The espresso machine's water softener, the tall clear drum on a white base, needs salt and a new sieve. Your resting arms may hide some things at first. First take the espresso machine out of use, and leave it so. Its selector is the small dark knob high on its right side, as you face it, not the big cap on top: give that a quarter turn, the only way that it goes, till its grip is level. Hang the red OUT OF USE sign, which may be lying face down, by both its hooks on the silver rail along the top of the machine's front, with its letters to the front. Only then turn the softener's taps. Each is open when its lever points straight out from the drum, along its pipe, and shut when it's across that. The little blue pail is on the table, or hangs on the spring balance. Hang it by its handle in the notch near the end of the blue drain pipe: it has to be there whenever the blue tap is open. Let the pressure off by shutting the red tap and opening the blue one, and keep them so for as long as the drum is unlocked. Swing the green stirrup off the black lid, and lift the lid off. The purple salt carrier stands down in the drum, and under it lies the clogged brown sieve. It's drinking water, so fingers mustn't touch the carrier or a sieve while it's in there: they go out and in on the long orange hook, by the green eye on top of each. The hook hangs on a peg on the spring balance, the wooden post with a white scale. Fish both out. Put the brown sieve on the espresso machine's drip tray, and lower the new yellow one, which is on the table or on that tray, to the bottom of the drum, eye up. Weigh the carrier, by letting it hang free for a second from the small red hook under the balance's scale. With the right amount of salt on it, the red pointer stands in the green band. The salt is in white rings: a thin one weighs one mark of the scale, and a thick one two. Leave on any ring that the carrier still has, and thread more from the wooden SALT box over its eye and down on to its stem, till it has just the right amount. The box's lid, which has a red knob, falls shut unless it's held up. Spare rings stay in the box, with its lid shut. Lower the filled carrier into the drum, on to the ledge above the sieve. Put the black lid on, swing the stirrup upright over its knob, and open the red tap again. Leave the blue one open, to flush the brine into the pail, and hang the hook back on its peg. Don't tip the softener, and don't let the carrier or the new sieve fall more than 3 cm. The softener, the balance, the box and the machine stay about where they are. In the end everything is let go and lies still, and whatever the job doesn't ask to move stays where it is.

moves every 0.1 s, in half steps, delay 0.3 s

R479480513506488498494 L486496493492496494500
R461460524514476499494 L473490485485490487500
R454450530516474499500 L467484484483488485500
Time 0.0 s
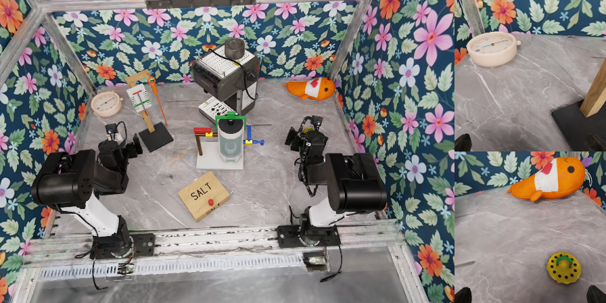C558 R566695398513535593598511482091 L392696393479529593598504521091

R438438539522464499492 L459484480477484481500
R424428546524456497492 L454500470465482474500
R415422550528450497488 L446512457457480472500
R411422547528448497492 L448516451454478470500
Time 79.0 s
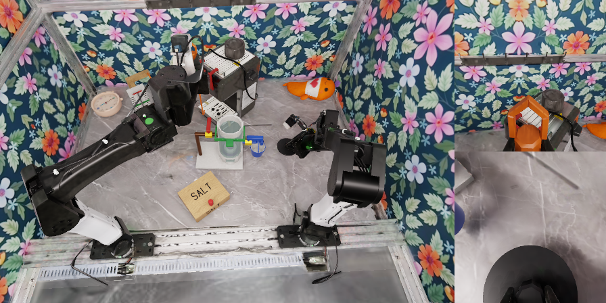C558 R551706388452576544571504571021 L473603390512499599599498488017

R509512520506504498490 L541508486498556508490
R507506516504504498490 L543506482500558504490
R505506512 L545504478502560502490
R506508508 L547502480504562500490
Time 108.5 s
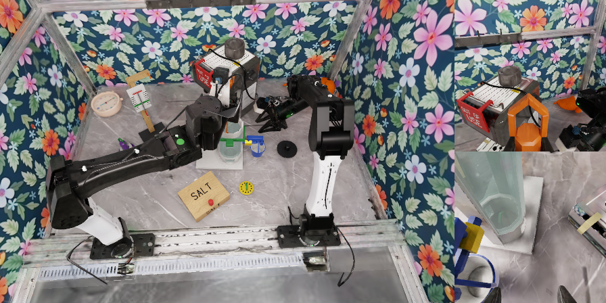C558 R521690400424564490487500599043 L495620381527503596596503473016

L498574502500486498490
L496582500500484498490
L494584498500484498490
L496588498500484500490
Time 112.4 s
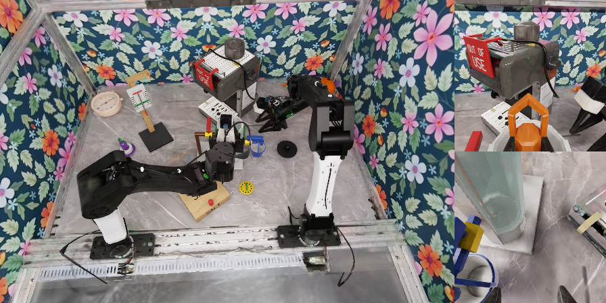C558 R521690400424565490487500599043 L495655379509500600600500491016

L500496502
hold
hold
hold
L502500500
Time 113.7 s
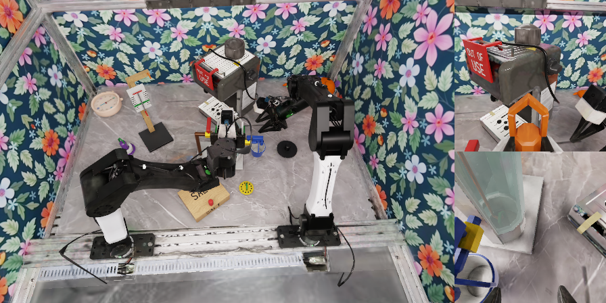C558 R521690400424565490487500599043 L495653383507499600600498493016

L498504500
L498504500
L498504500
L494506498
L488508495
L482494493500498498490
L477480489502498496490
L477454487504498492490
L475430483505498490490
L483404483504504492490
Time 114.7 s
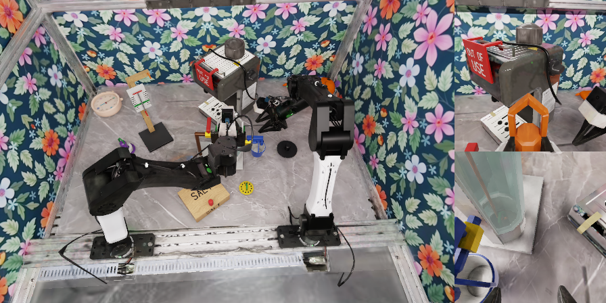C558 R521690400424565490487500599043 L495654384506499600600499494016

L491388487502510494490
L494374492502514496490
L498370492500518498490
L498376494500520504490
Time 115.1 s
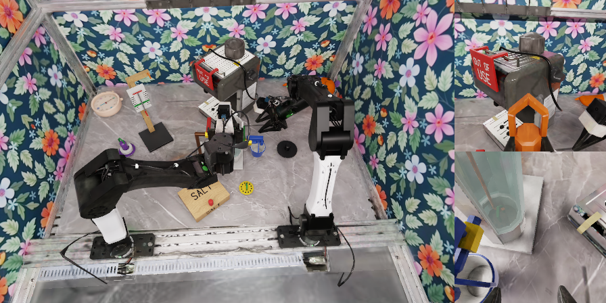C558 R521690400424565490487500599043 L493646383506498600600497494016

L498382496498520506490
L498388494497520510490
L500388492497520510490
L504396494495522514490
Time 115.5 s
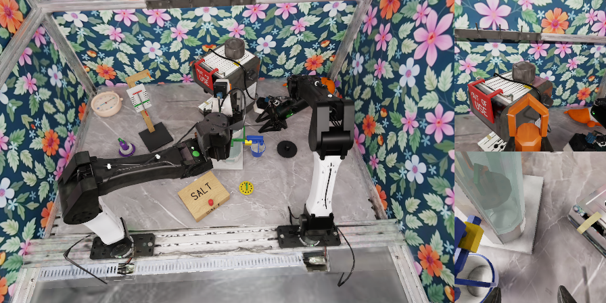C558 R521690400424565490487500599043 L494626383513496599599495487016

L508404496495522516490
L482412501499522514490
L460424504501520510490
L439470515503518510490
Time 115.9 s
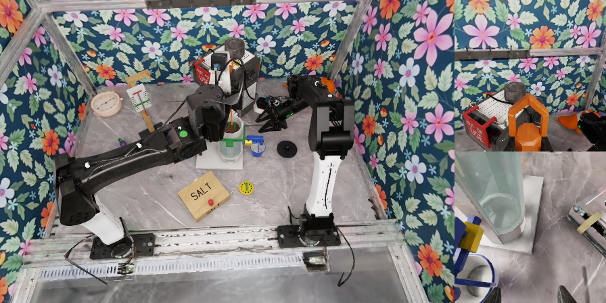C558 R521690400424565490487500599043 L495607383522497598598496478016

L423484514508518504490
L426488506512516499490
L430484504514516495490
L436476507517518489490
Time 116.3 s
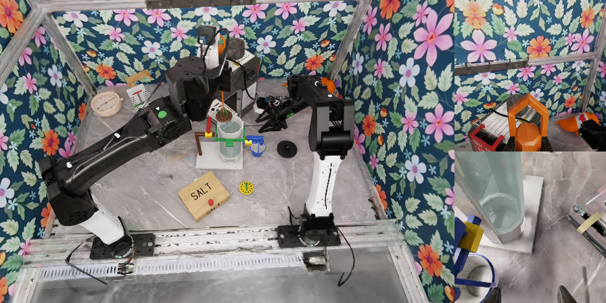C558 R521690400424565490487500599043 L488597388528498596596500472016

L440472507517518489490
L434474507519518487490
L436474503521520483490
L440478501521520483490
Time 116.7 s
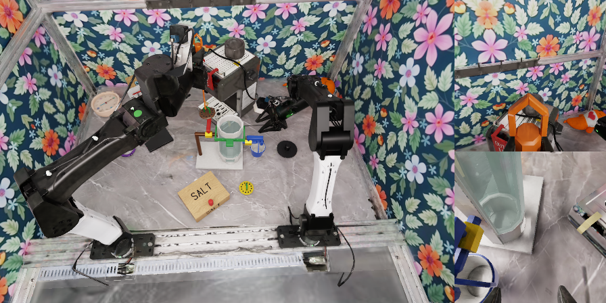C558 R521690400424565490487500599043 L474600392531497595595501469016

L450492503523520483490
L458504506525522483490
L466508504523522485490
L480516505523520487490
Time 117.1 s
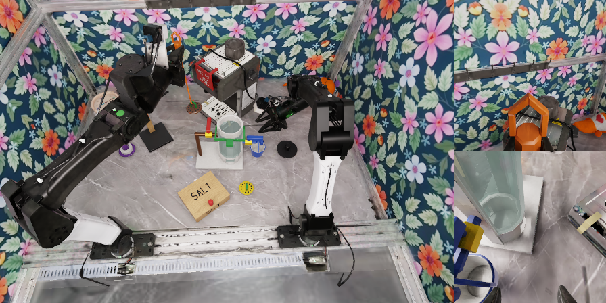C558 R521690400424565490487500599043 L461602398534493594594500466016

L492518502523518487490
L500532504523518487490
L500526504519514489490
L500534508519512489490
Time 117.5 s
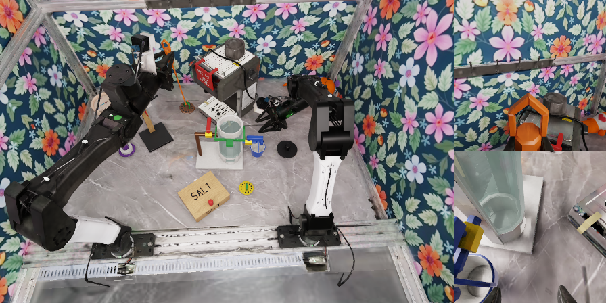C558 R521690400424565490487500599043 L454610402539488591592498461016

L498534506521512487490
L496538504523512487490
L496546506523512487490
L496544504523512487490
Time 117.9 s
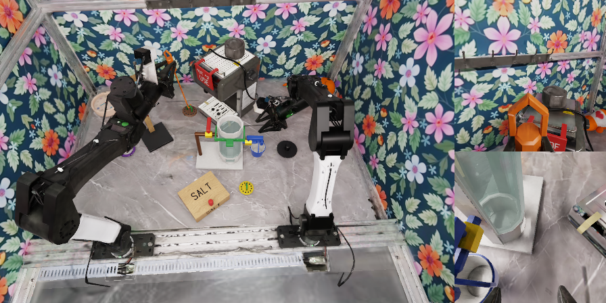C558 R521690400424565490487500599043 L453621406543485589590497456016

L496534502525510487490
L496534502525510487490
L496534504527510487490
L496528500525510489490
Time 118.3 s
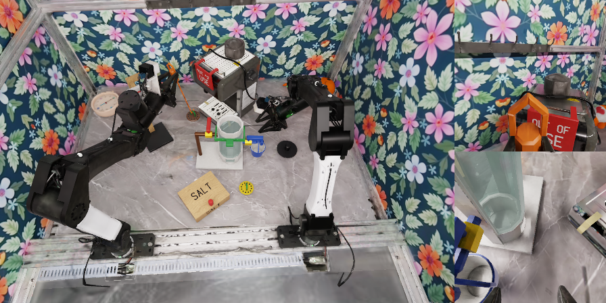C558 R521690400424565490487500599043 L452635410546482587588496453016

L511508515527508487490
L529482526529504487490
L542476540524502491490
L548474545518500495490
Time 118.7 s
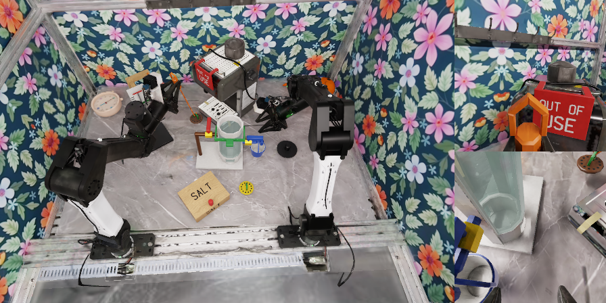C558 R521690400424565490487500599043 L451647415548477585587495450016

L542474532514500497490
L533480526512500497490
L511480513510498497490
L496478504510498495490
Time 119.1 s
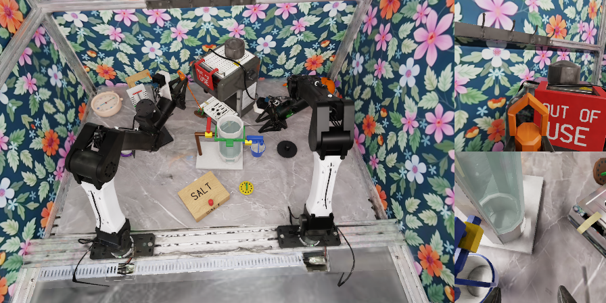C558 R521690400424565490487500599043 L457649423549471582585496448016

L499486490508498496490
L505496484506498498490
L507506484506498498490
L503514486506498498490
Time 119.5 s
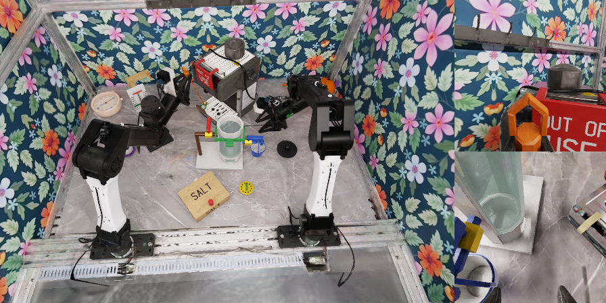C558 R521690400424565490487500599043 L460649426549470582585497448016

L505524486506500498490
L505530486
L505526486
L505518484506500498490
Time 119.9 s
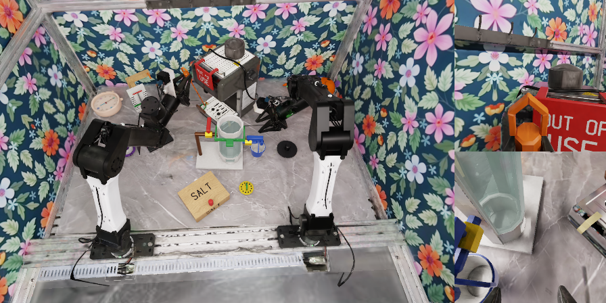C558 R521690400424565490487500599043 L459649426548469582586497449016

L505508484508500498490
L501496490508500498490
L496486496508498496490
L496484496506498496490
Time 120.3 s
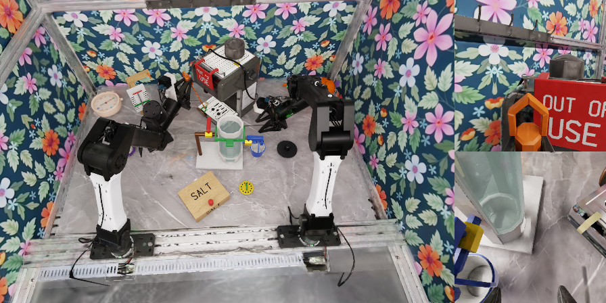C558 R521690400424565490487500599043 L459654426548469582586497448016

L498486494506500496490
L500486494506500496490
L500486494506500496490
L500486494506500496490
L500484492506500496490
L500486494506500496490
L498486494506500498490
L498490496
L500496498
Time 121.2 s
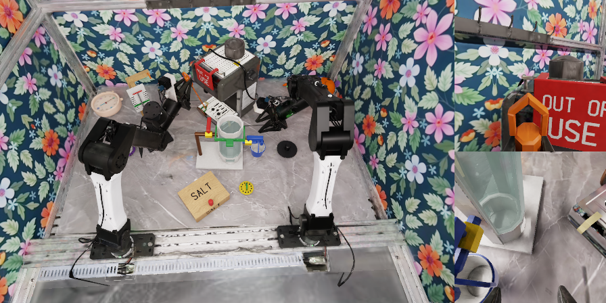C558 R521691400424565490487500599043 L459654426548468582586497448016

hold
hold
hold
hold
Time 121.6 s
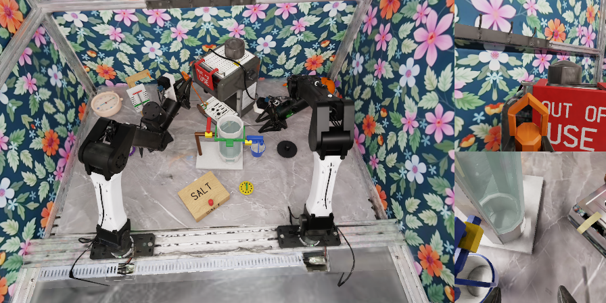C558 R521691400424565490487500599043 L459652425548466581586498448016

L500486500
L500470500
L500464500
L500460500
L500448496
L500442496
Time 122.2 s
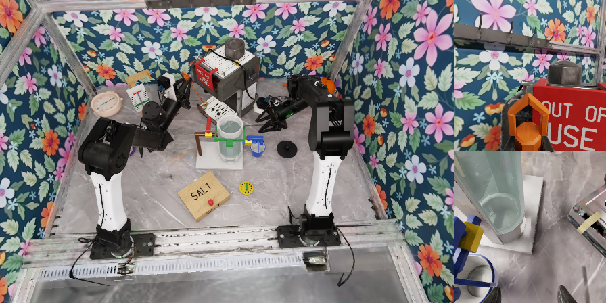C558 R521691400424565490487500599043 L459652426548466581586497448016

L498440496
L498440496
L500454496
L500470496
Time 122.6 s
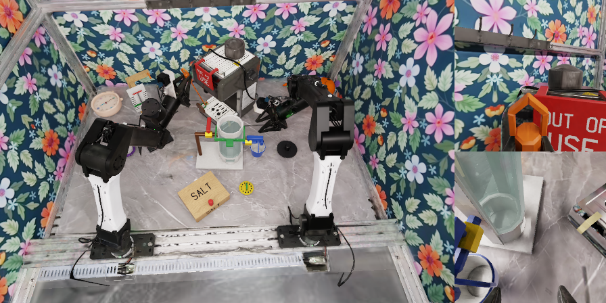C558 R521691400424565490487500599043 L459649426548467581586497449016

L500480498
L498482498
L498478496
L498478496
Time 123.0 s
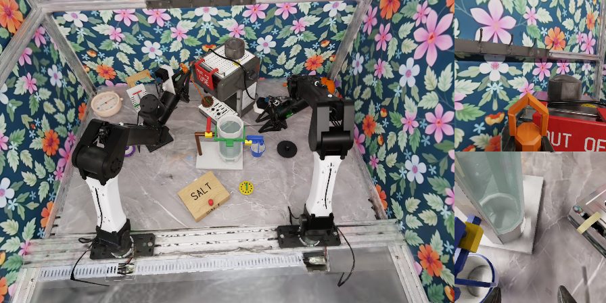C558 R521691400424565490487500599043 L459644426548466581586498449016

L500478494
L500482496
L500490498
hold
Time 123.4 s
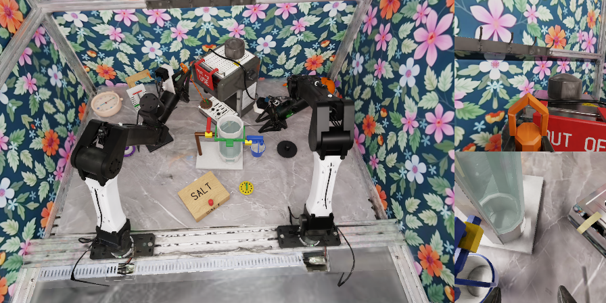C558 R521691400424565490487500599043 L459644426548467581586497449016

hold
hold
hold
hold
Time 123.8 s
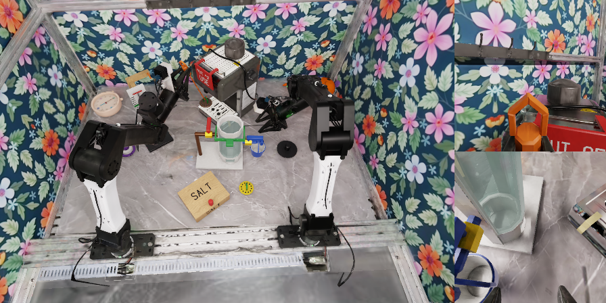C558 R521691400424565490487500599043 L459642426548466581586498449016

hold
hold
hold
hold
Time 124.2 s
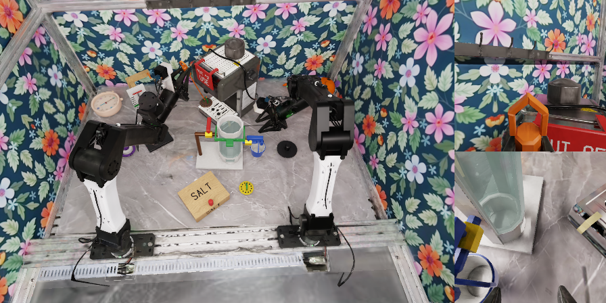C558 R521691400424565490487500599043 L459642426548466581586498449016

L504518502
L506530504
L506532504
L506532506
L506534508
L506540508
L508546508
L508546508
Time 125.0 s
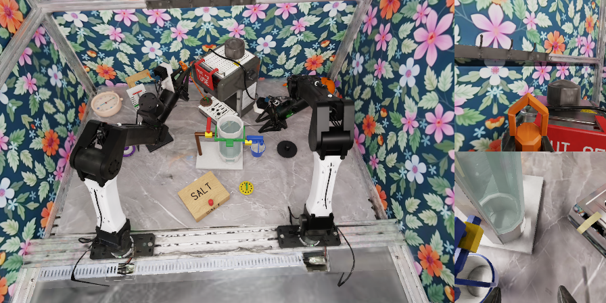C558 R521691400424565490487500599043 L459642426547464580586498449016

L508548508
L506546504
L506546504
L506550504
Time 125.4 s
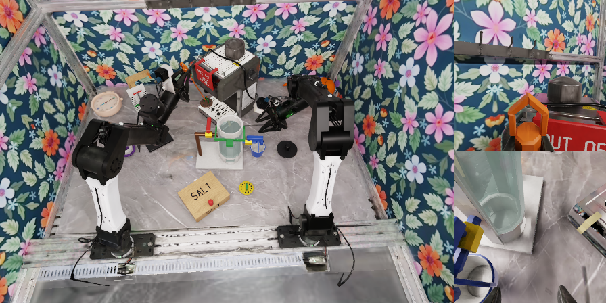C558 R521691400424565490487500599043 L459644426547464580586498449016

L506554504
L506554502
L506552502
L506546502494500502490
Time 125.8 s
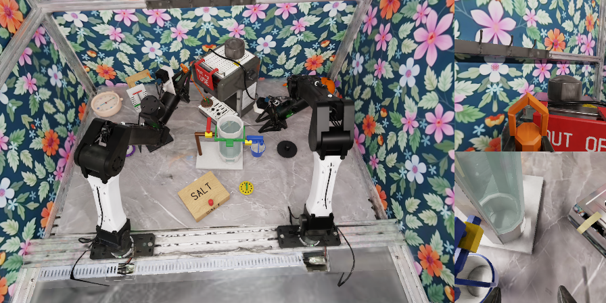C558 R521691400424565490487500599043 L459645426547464580586498448016

L504544502494500502490
L506544502494500502490
L506546502492500502490
L506546502492500502490
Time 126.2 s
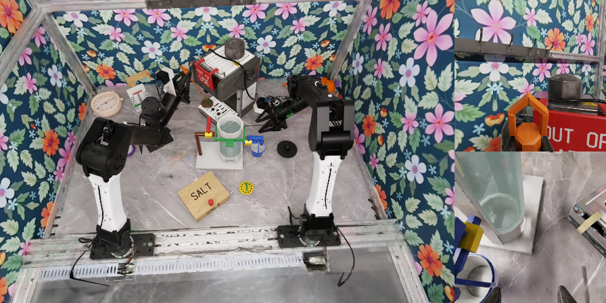C558 R521691400424565490487500599043 L459646426547463580586498448016

L504542502492500502490
L502526502
L500508500
hold
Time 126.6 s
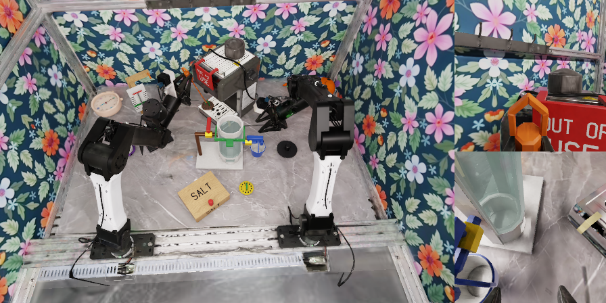C558 R521691400424565490487500599043 L460650427547465581586498449016

hold
hold
hold
hold
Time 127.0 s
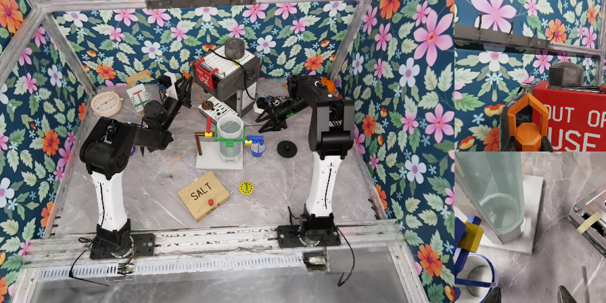C558 R521691400424565490487500599043 L460652427547465581586497449016

L494488498502500500490
L490476495506502498490
L481476483504500500490
L474476469
L464474454
L457470448
L453462443500502500490
L453452437498504500490
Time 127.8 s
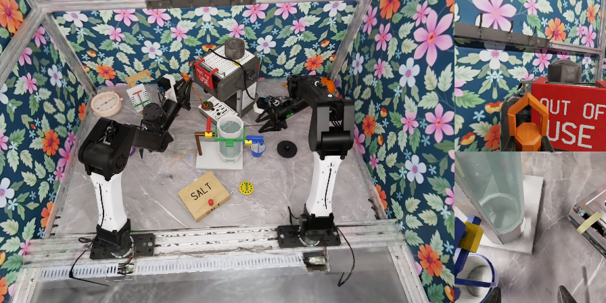C558 R521691400424565490487500599043 L459653424547466581586497449016

L462446426498510502490
L472450416500516504490
L480466415498522508490
L486482415493524510490
